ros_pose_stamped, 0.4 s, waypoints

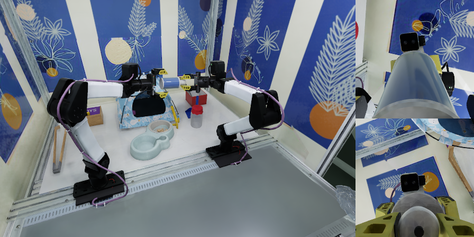R 249 -157 304, 56 82 -12, -33 9 -94, 29. L 244 -72 315, 15 -98 -12, 21 -9 97, 87. Camera -586 180 670, 78 -30 -55, -35 -94 0
right_pose: {position: {x: 0.2495, y: -0.1573, z: 0.3038}, orientation: {x: -0.670, y: 0.333, z: -0.089, w: 0.658}}
right_gripper: {position: 0.0289}
left_pose: {position: {x: 0.2439, y: -0.0717, z: 0.3148}, orientation: {x: 0.737, y: 0.131, z: -0.015, w: 0.663}}
left_gripper: {position: 0.0871}

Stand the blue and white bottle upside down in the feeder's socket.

right_pose: {position: {x: 0.2495, y: -0.1574, z: 0.3033}, orientation: {x: -0.671, y: 0.334, z: -0.089, w: 0.656}}
right_gripper: {position: 0.0148}
left_pose: {position: {x: 0.2438, y: -0.0717, z: 0.3142}, orientation: {x: 0.734, y: 0.131, z: -0.019, w: 0.666}}
left_gripper: {position: 0.0397}
